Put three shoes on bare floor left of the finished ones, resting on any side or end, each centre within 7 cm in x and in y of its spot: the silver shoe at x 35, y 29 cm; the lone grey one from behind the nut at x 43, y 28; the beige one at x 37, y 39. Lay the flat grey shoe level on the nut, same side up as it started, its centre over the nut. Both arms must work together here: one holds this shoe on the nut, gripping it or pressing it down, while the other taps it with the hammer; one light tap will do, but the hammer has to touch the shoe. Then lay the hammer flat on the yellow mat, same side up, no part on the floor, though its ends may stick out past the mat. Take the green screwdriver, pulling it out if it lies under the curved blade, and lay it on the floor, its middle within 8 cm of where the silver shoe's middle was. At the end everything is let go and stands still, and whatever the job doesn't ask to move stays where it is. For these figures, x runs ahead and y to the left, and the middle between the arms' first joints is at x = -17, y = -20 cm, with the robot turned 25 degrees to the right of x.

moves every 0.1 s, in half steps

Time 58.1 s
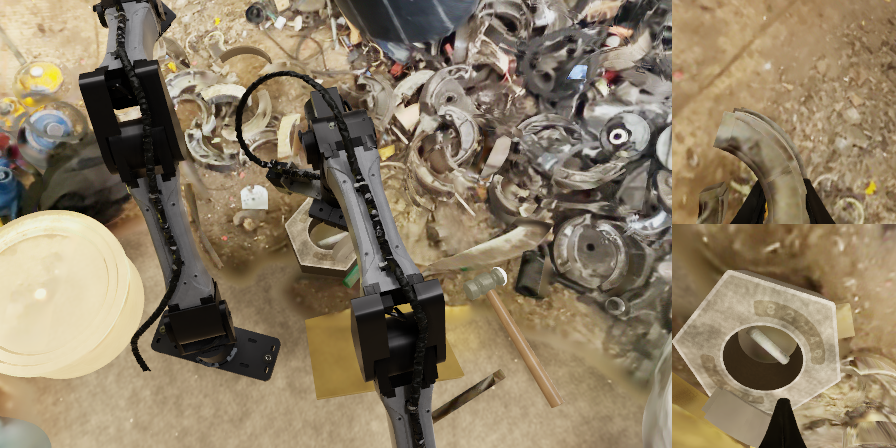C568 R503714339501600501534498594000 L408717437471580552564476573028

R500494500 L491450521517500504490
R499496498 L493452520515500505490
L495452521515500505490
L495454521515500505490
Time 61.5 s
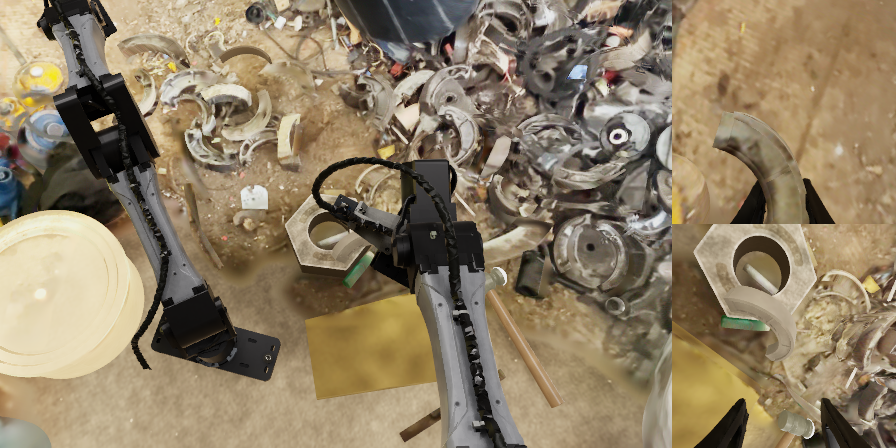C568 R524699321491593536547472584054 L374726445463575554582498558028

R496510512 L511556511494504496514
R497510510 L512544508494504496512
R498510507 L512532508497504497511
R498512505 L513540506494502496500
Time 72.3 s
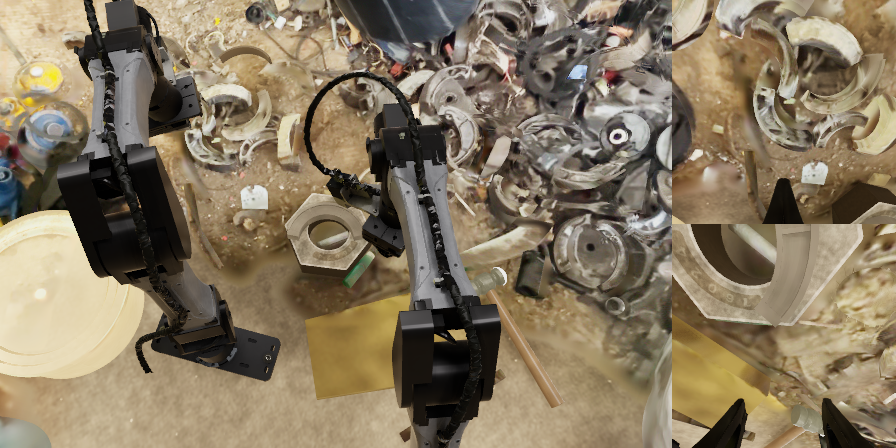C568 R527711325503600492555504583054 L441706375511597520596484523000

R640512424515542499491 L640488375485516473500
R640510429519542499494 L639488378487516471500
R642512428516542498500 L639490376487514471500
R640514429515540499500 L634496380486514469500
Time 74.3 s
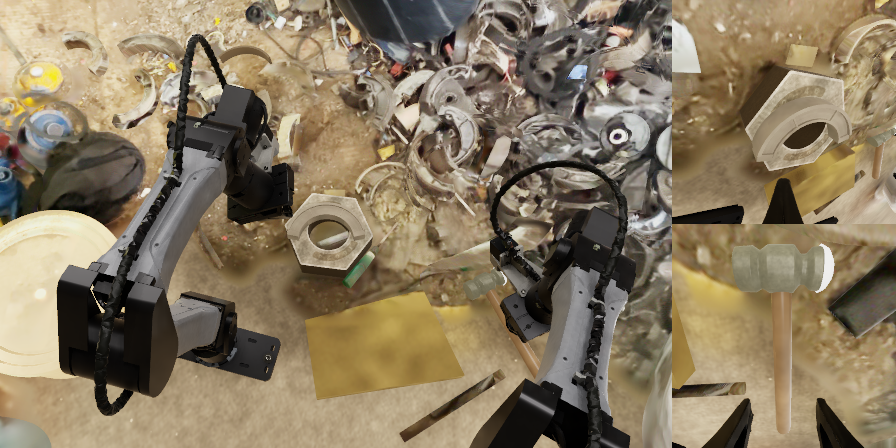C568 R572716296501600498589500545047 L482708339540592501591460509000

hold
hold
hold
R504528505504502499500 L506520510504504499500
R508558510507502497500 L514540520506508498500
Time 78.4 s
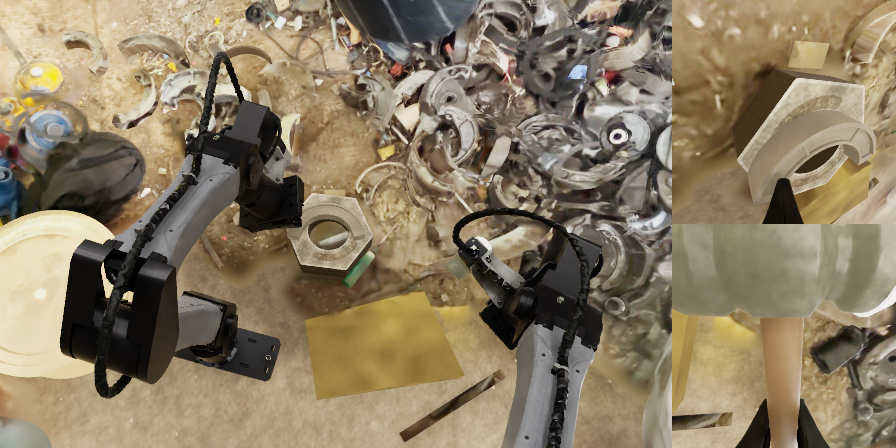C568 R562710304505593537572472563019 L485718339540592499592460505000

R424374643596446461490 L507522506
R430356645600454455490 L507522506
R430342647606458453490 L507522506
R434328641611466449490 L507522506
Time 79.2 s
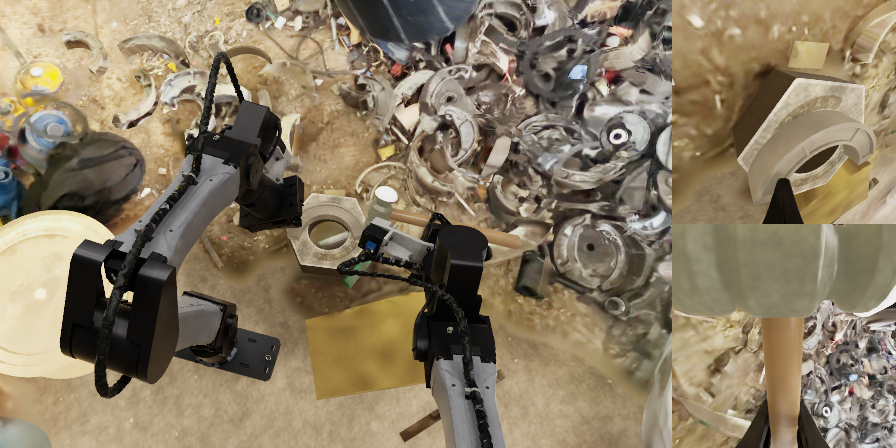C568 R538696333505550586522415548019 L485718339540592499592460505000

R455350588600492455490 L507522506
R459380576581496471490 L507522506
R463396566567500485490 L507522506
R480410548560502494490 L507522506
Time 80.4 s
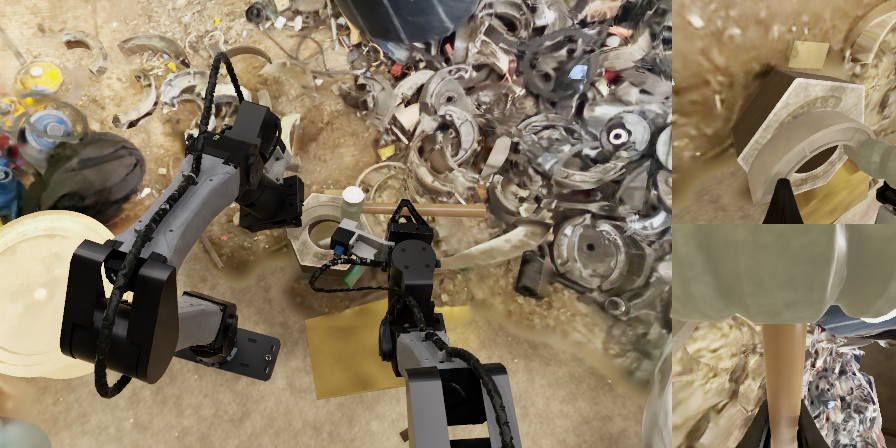C568 R530710343506534594506406533019 L485718339540592499592460505000

R500310500516500498490 L507522506
R494346490499498496490 L492496497495502504500
R490404468474494495490 L479472489491502505500
R485470433450490493490 L449434501500494517500
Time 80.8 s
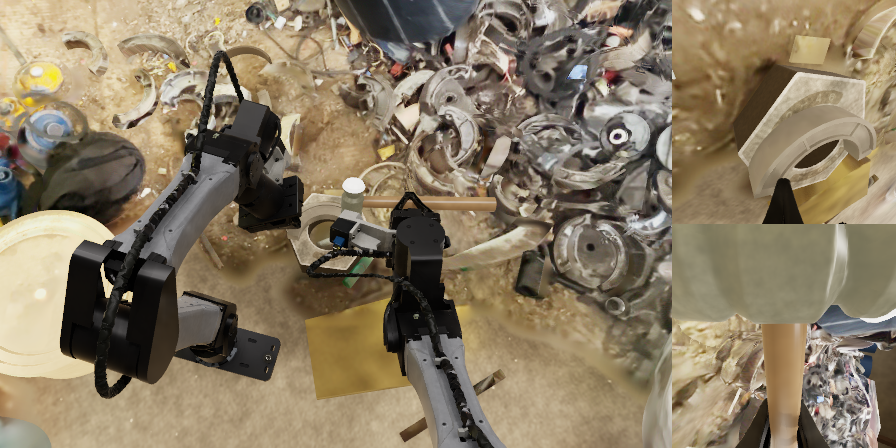C568 R530698339506547588503412547019 L484716338539592498592461506000

R479516407433488494490 L423402517513488529500
R476528383427484494490 L384404545526484535540
R471520374428482498490 L358426559530482540540
R470504368434480500490 L335460568527480541540
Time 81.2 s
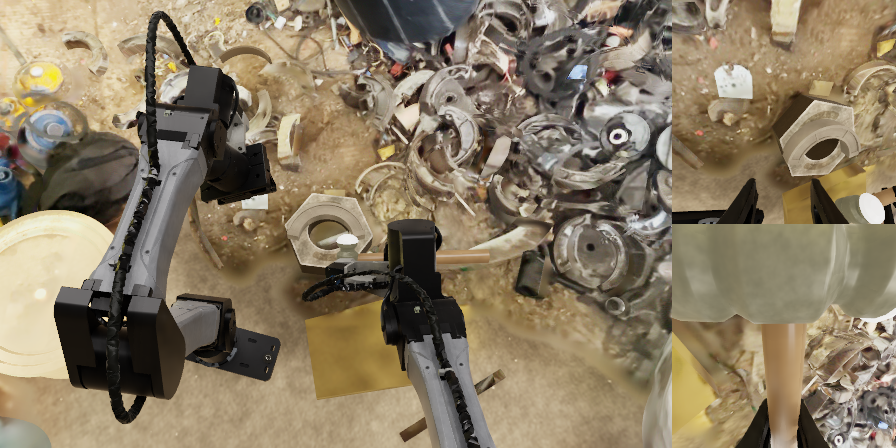C568 R528710318504583556496444583019 L468701347527595516595471514043

R468496367434480502490 L334478575527484543517
R469498375434478506490 L332480582529488542509
R470506383433478509490 L331478591534490543500
R476524417442480510490 L328470599538490543500
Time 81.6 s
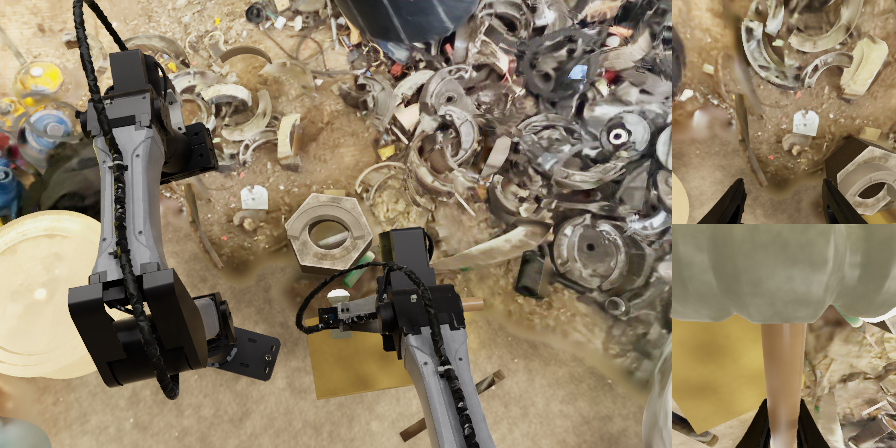C568 R525713299500598521489480597019 L443699357508595529596484524056

R478546442448480509490 L326466604543488544500
R481546473471486507490 L326462604543488545500
R485534499492490507490 L325460602545486545500
R490522506502494506490 L347466587542486542500
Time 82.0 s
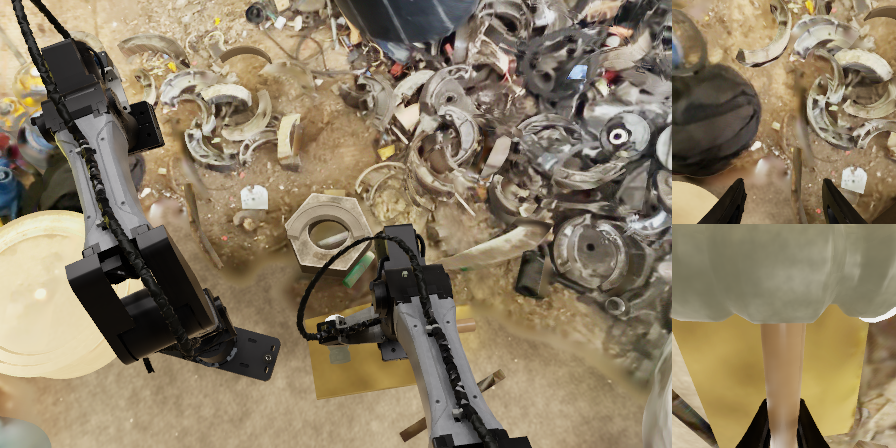C568 R524722293499600501485499599019 L418696368490589544595495532056

R494526500501494504490 L368470570539484539500
R498524494499496503518 L412474549529490530500
R499518492500496500518 L444484532517494521500
R499506496503496501516 L465494520509498513500
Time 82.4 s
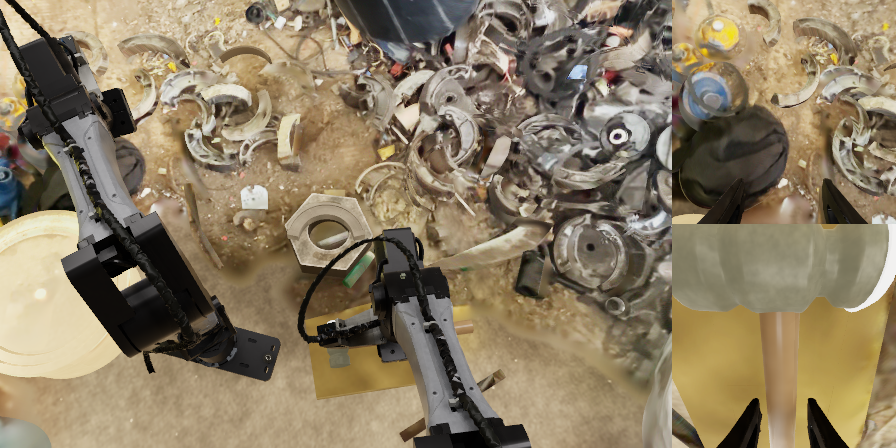C568 R524725293499600500484500599035 L408693375479582554593500536056

R498504494 L472498515504498511500
R498502494 L474502510504498509500
R499502496 L476502509504496509500
R498502494 L481502505503498507500
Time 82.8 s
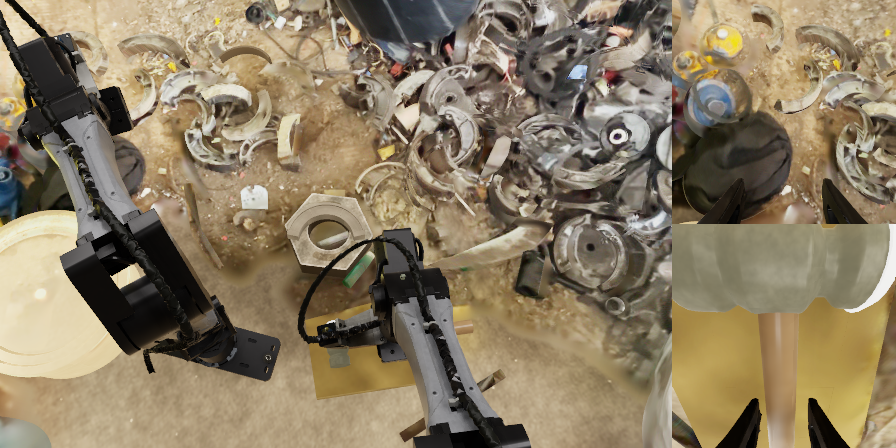C568 R524726293499600501484499599036 L406693376477580555593502536056

R498502494 L487500505
R498500494 L493500503
hold
R499496498
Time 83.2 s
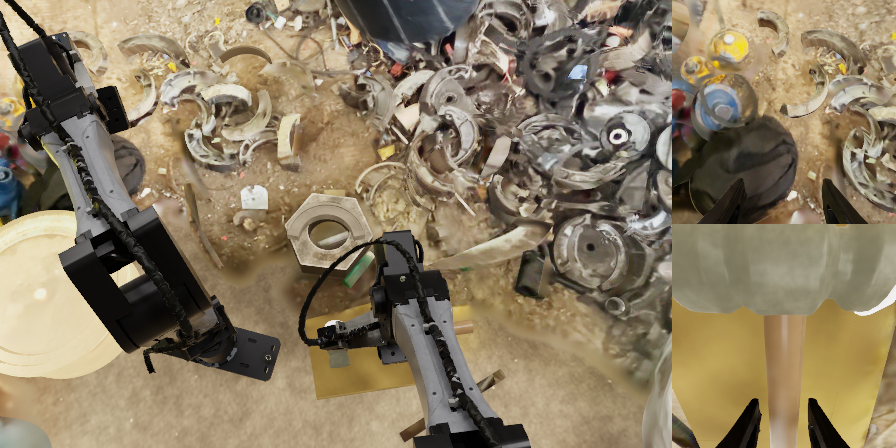C568 R524726293499600501483499599036 L404693376475579556593504536056

R499496498
hold
hold
hold
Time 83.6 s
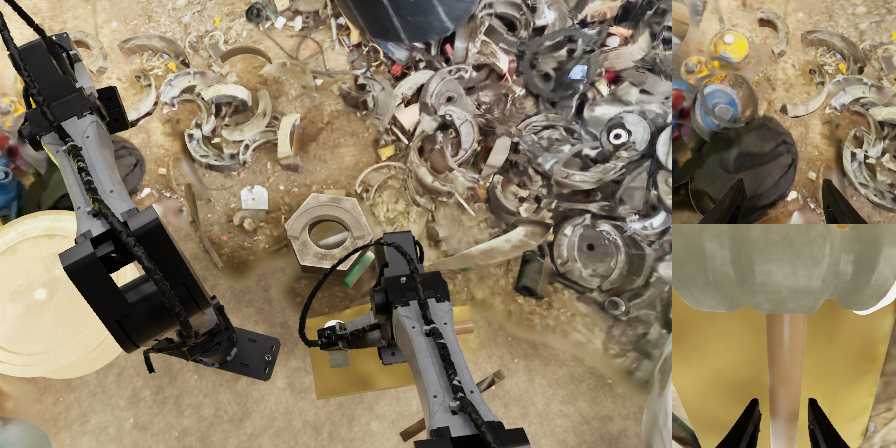C568 R524726293499600501482499598036 L404693376475579556593504536056

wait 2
R499478492496500500500
R501454485493500498500
R502430499497514499500
R501414519502526499500
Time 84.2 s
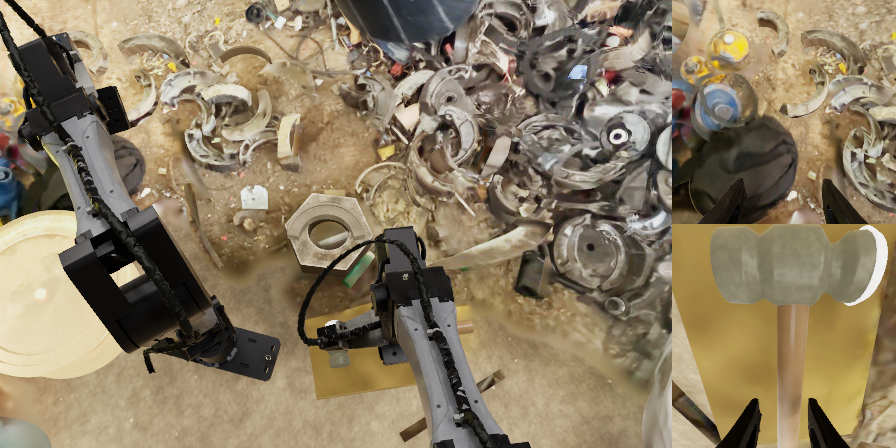C568 R524719293499600500484499599036 L404693376475579556593504536056

R503434540507558502500
R505458552507584502500
R506484560506604504500
R508498570507616506500
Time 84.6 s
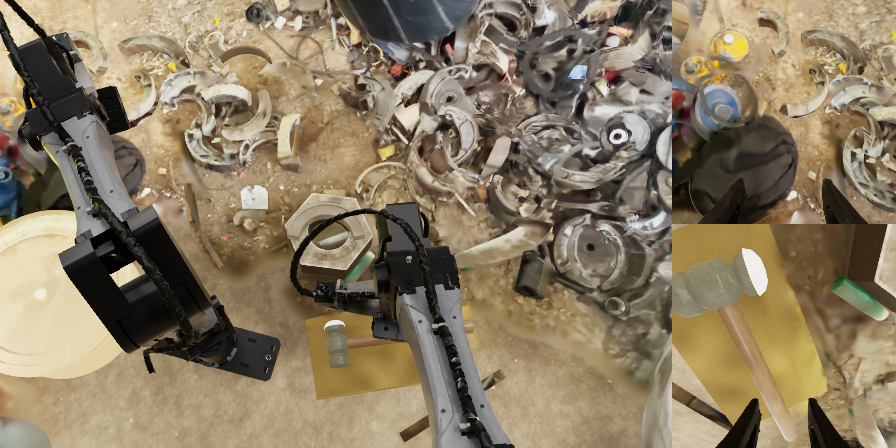C568 R523712299499600506519494598036 L404693376475579556593504536056

R511508579507622508500
R512510587511624511500
R512510598513624512500
R514510602513624512500
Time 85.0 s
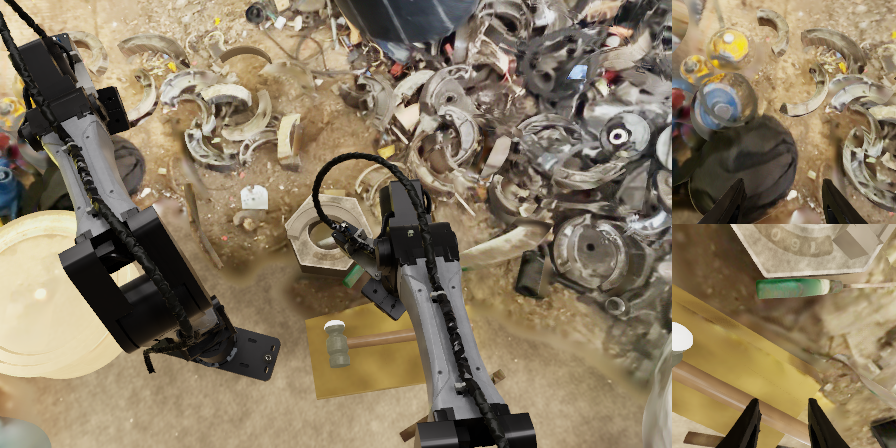C568 R523713309498600509569494572036 L404693376475579556593504536056

R512510603514624514486
R512512603515624516486
R514510597515626518492
R513510596516626520500
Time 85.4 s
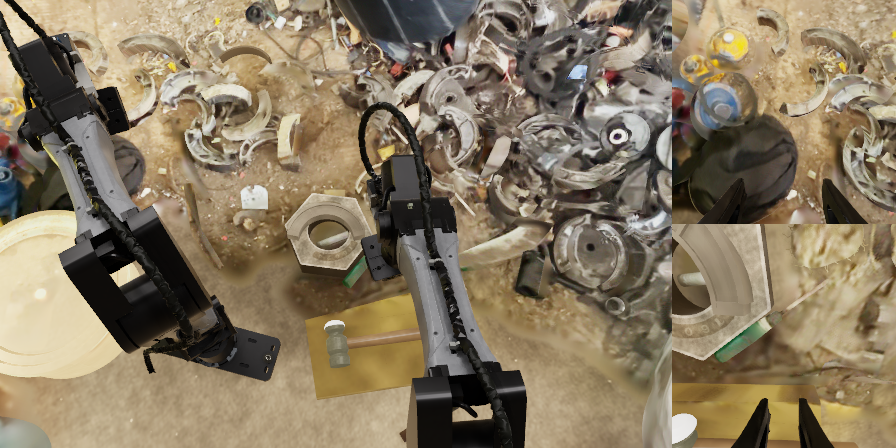C568 R522715320498599514597499523023 L404693376475579556593504536056

R513510589515626522500
R513508585516624524500
R514510576515624527500
R514508570515624527500
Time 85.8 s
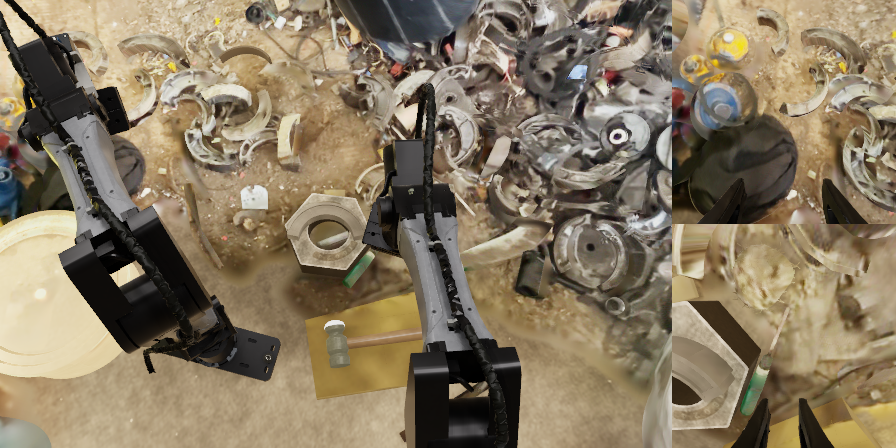C568 R522716329497598520594510467023 L404693376475579556593504536056

R513508555512592519500
R510506543511558511500
R509504535508532505500
R510504532507518502500
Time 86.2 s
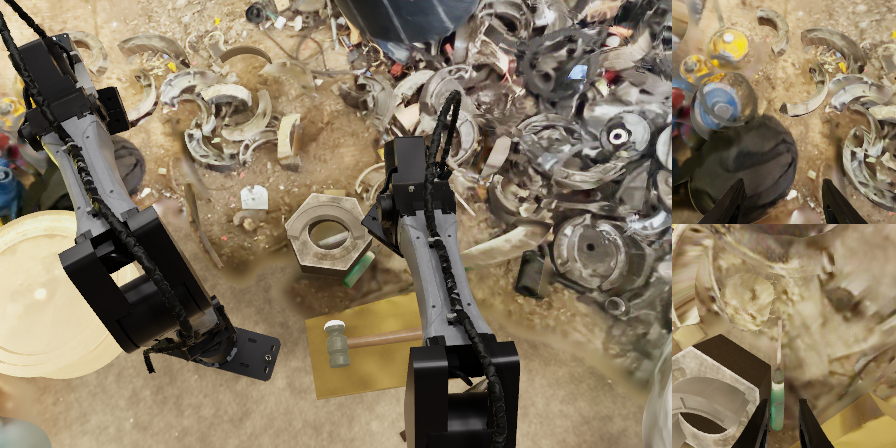C568 R521716332496597522580516442023 L404693376475579556593504536056

R512504530506512500500
R512504530508510499500
R511504524506506498500
R508502514
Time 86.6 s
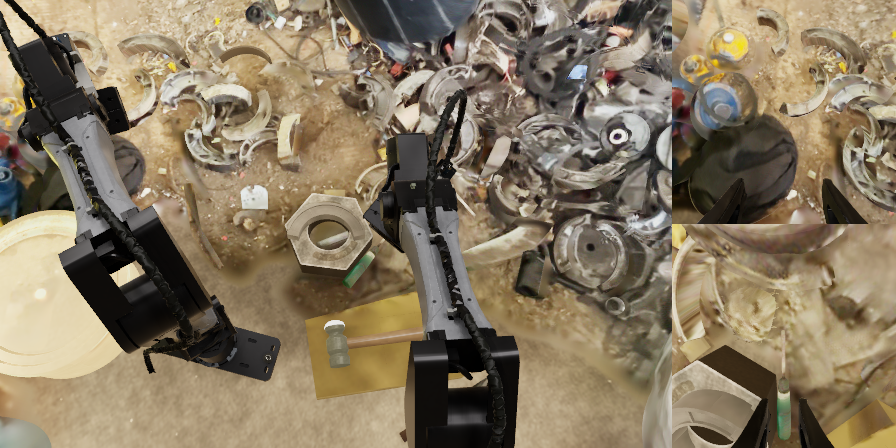C568 R522717335496597524577518439023 L404693376475579556593504536056

R505500509
R504500505
hold
hold
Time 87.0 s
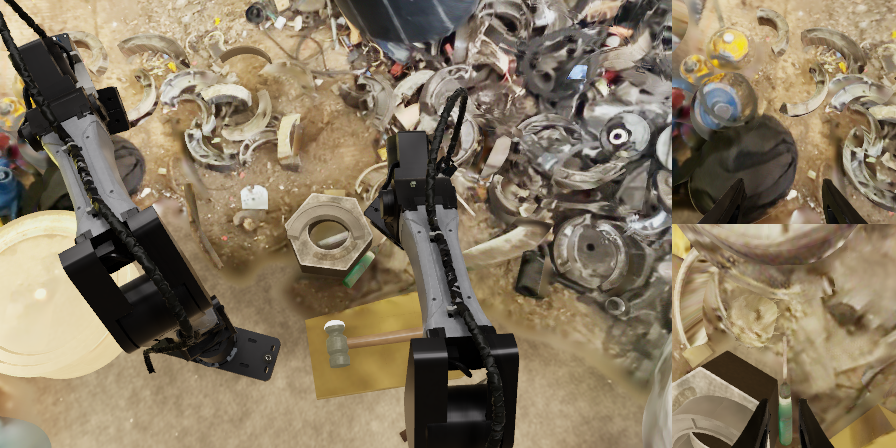C568 R522717336497597525577518439023 L404693376475579556593504536056

hold
hold
hold
R500520504501500502500
R499538513503498503500
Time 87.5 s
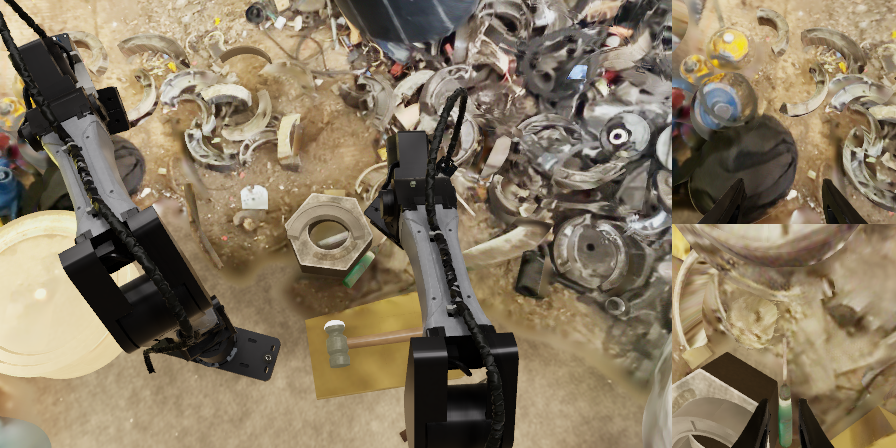C568 R523717337498596526577518439023 L404693376475579556593504536056

R499558515502498506500
R500572511498498507500
R496572506498496505500
R494564507
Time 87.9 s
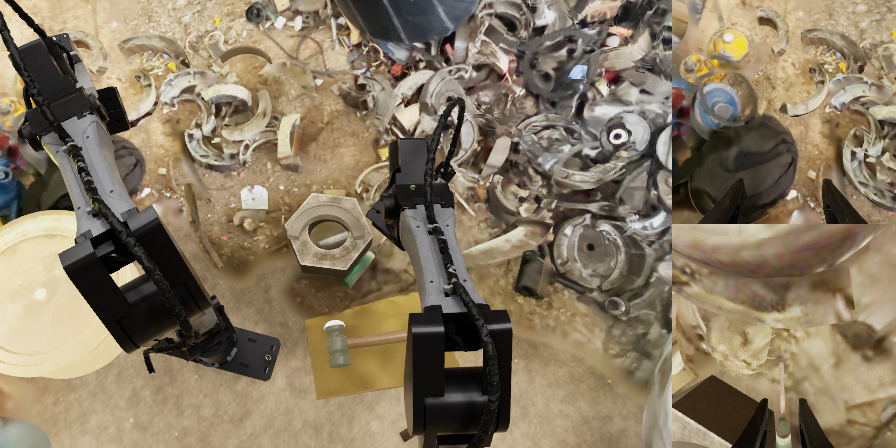C568 R523727339497597526576519438023 L404693376475579556593504536056

R491550504499496503500
R492542501
R492528495
R492520490
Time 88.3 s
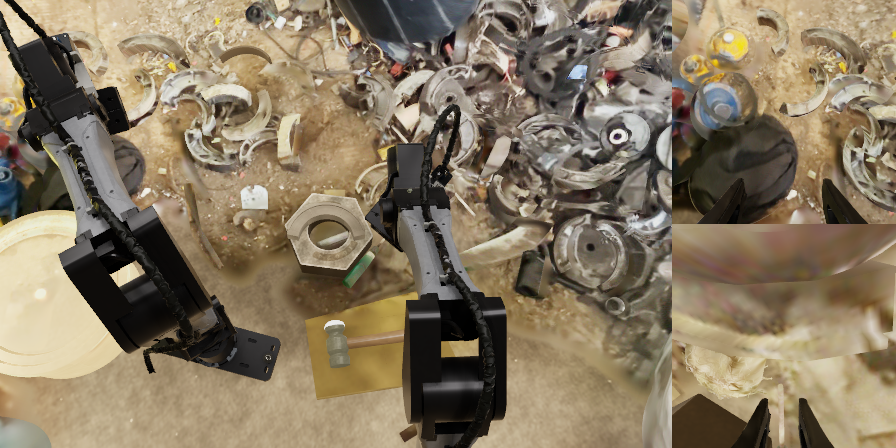C568 R523732340497596526577519439023 L404693376475579556593504536056

R492514490497496503500
R491512488495496504500
R491512488495496504500
R491512488495496504500
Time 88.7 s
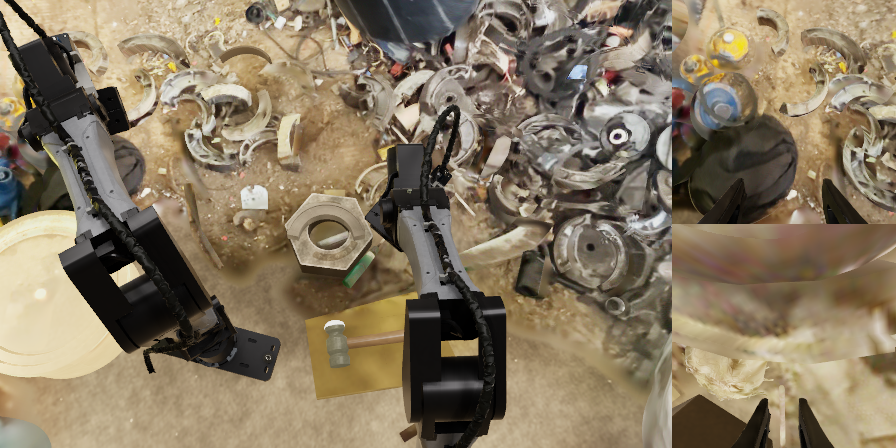C568 R523732341496596526577520439023 L404693376475579556593504536056

R493510488
R496510489
R496508491
R498504494
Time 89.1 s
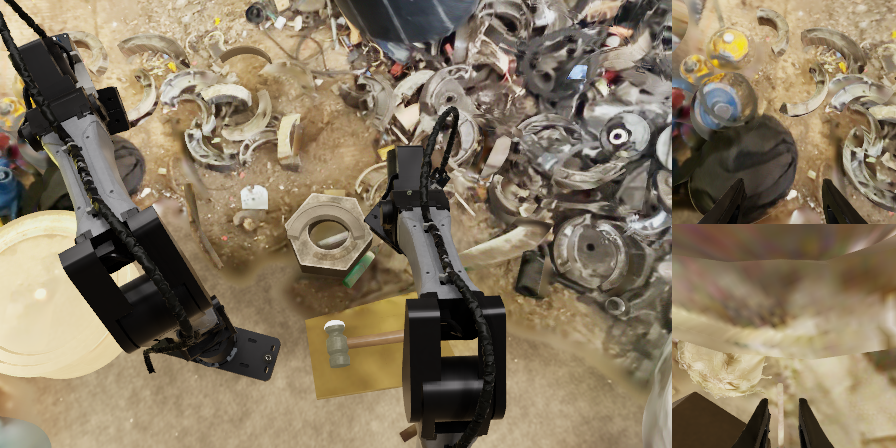C568 R523733340495597525577520440023 L404693376475579556593504536056

R499504496
R500504496497500499478
R500504496497500499478
R500504496497500499492
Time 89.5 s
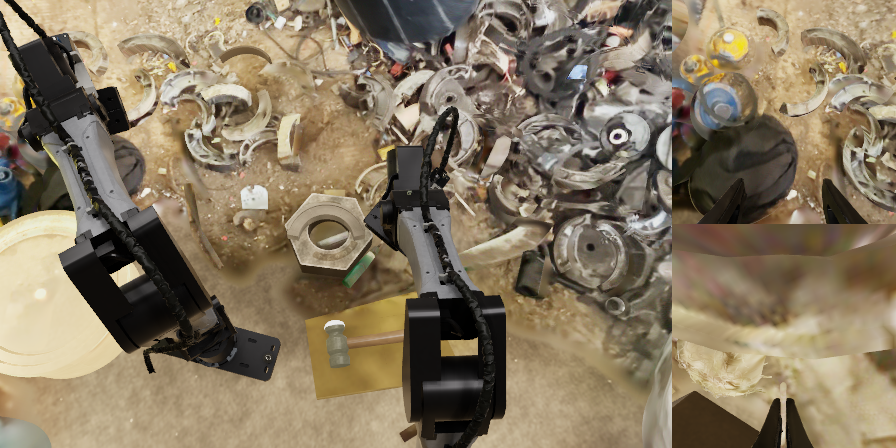C568 R522733340495597525577520440006 L404693376475579556593504536056

R500502496499502498495
R500502496499502498495
R503502497499502498495
R506486489496502500495
R510470481
R513442478
R514414475
R516390492
